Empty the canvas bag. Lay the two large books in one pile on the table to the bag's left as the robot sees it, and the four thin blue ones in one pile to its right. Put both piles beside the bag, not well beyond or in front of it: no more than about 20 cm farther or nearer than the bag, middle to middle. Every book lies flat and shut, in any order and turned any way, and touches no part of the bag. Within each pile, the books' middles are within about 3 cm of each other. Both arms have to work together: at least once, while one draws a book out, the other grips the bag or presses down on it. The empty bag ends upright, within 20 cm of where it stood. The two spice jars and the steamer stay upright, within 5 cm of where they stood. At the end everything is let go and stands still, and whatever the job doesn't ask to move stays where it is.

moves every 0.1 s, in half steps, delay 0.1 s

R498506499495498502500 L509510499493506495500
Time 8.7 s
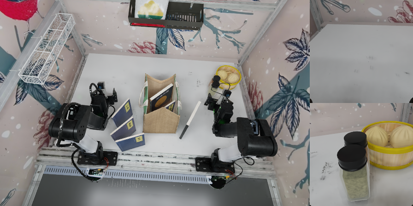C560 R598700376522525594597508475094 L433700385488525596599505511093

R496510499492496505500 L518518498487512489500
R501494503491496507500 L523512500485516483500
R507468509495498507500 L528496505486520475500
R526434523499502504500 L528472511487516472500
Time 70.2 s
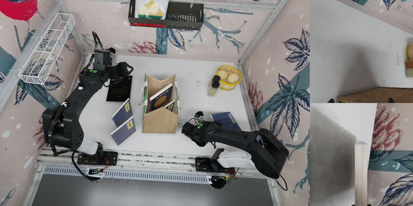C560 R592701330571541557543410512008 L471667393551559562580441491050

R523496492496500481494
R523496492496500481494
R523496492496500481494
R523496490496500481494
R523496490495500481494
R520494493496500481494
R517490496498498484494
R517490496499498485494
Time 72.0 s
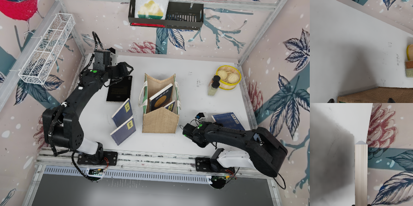C560 R595700329574537557536408514008 L471667393551559562580441491050

hold
R497506501503500503494 L498506493495500507500
R493514502503502510494 L496512483492500514500
R489524500501502513494 L507502471492508525500
R485534501500504517494 L516484463497514531500
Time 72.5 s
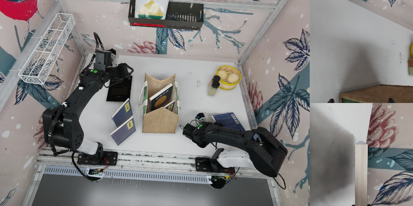C560 R595701329573537557537408513008 L471670391548564559583445493050

R482546497495504524520 L538456452506526541500
R476556495491504529520 L548446443509534549500
R472564495489502534530 L559446437511542554495
R467568496487502538516 L561452438515544555495
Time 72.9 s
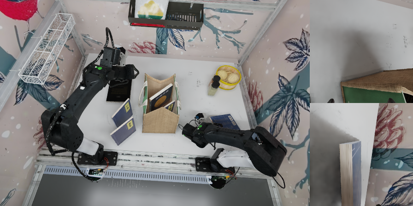C560 R594706329571543556544411513033 L482660383546570555589462474049

R469572492491504539511 L562472440512544556495
R470572488493506540500 L563494443510544557500
R476554478492508527500 L563512447506542556500
R481534471488508515500 L563520449505540553500
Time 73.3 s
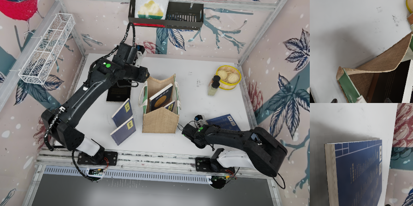C560 R592713328567552553554417514043 L496653373543575550585486449044

R477520472488508508500 L560524457503536546500
R471510474491508507500 L556526462504530540500
R466504478495510509500 L546526469500524532500
R464502477495510507500 L542524475501520526500
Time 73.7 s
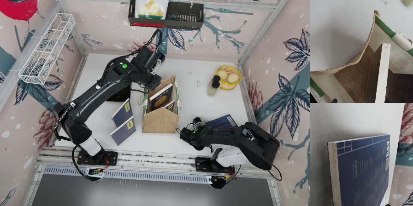C560 R589714325568553552552416517043 L508655364538582544574502433044

R468492477494508504500 L531516486500514517500
R470482478493506502500 L526512493501510509500
R476470480493506502500 L517508500500504504500
R481462484493506502500 L513504505
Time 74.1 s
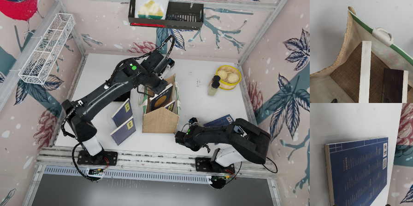C560 R584711324567551553551416517043 L513656362537583541569505428044

R486464486493504502500 L510504508
R486468486494504504500 L508504507501502503500
R485482490495502509500 L504506506
R481492495496502511500 L504506506
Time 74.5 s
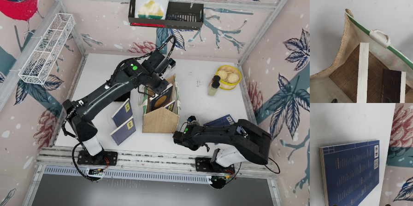C560 R581705325567550555550415516043 L513656362537583542569506428044

R485500494496504511500 L504508506
R486504492495504509500 L504506506
R488504491495504509500 L504508506
R491506490495504509500 L504508506
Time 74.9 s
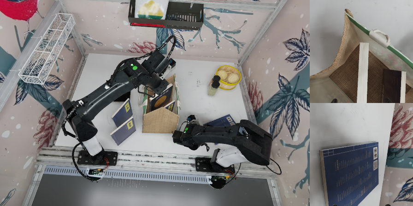C560 R581704325566551555552416516043 L513656362537583542568506427044

R491506490493504508500 L504506506
R491506490495504509500 L504506506
R491506490495504509500 L504506506
R491506490495504509500 L504506506
R491506490495504509500 L504506506
R491506490495504509500 L504506506
R490506492495504507500 L504506506
R494504493496504505500 L502502505
R498504495
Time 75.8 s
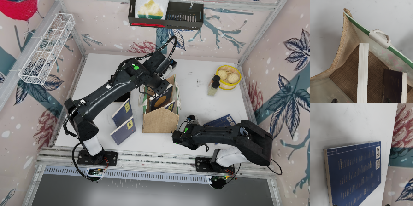C560 R579705325565553554554418516043 L514657362536584541568506427044

R500502496 L499496502
R499502497
hold
hold
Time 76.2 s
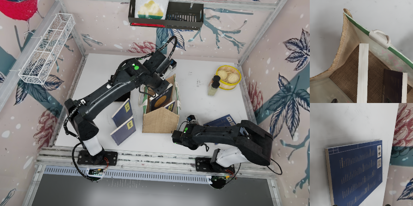C560 R579705324565554553555418516043 L514657362536584541568506427044

hold
hold
hold
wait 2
L507504505501500498500
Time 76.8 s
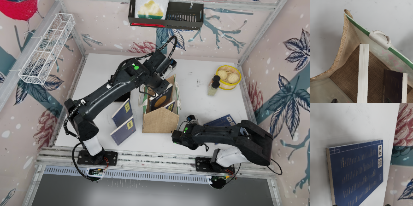C560 R579705324565554553555418516043 L514656362536583541568507427044

L515508510501502496500
L522528515
L527548519497502497500
L525568518
L523574518496502500500
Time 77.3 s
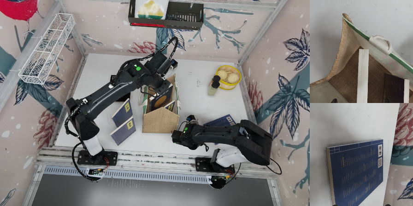C560 R579705324566554552555418516043 L516661364537583542568507427044

L519570516496502500489
L518560515498500499489
L515550512499500497495
L510546508
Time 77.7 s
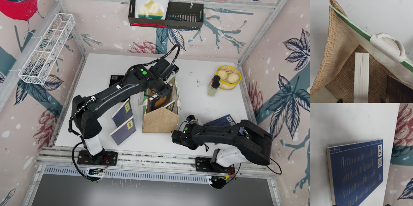C560 R579705324566554552555418516043 L518671366535585540568507427033

L504540501496502500500
L498534495495502502500
L498524495495502502500
L498522495
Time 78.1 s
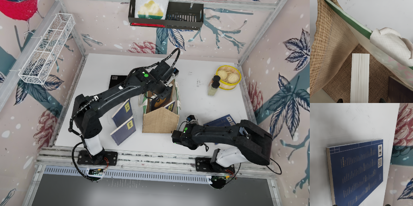C560 R579705324566554552555418516043 L518675366534585540567507426033

L499516497
L499516497
L499516497
L499516497
L499516497
L500516496
L499514497
L499510497
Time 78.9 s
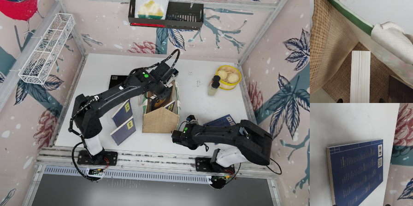C560 R579705324566554552555418516043 L518676366533586539567508426033

L501506498
L501506498
L501506498
L501506498
L501506498
L501506498
L500504500
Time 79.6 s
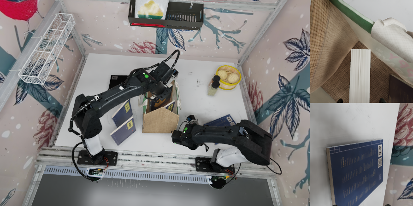C560 R579705324566554552555418516043 L518676366533586539567507426033

hold
L502502501498500499466
L503502499498500499466
L502502501500500500486
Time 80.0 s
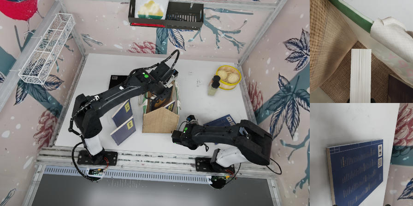C560 R579705324566554552555418516043 L518676365535586537567505426015

L499504502499498502486
L497504501499498502486
L496506500499496504490
L494500500497492501490
L494494500496488499490
L497470503497480490490
L502448507498472482490
L499428502498466478490
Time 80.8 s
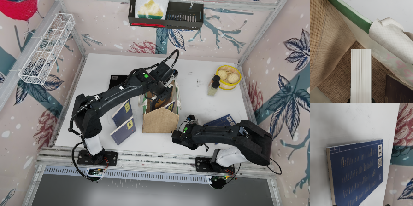C560 R579705324566554552555418516043 L518676365534586537570503429015

L499410497499466474490
L495394496502470473490
L490382494506474474490
L482370491509478476490
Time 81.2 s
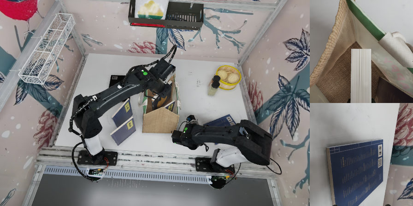C560 R579705324566554552555418516043 L518670365535585538579494439015

L479360488512482475490
L474354484515488473490
L473354481515492472490
L471354480516494470490
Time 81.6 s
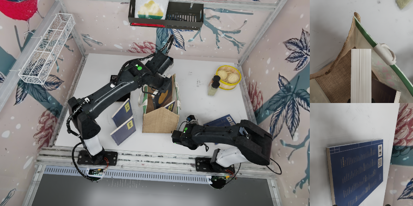C560 R579705324566554552555418516043 L516656364540581542581490443015

L471354476514496469490
L467350479514494465490
L462346481511492459490
L459340484511484450490
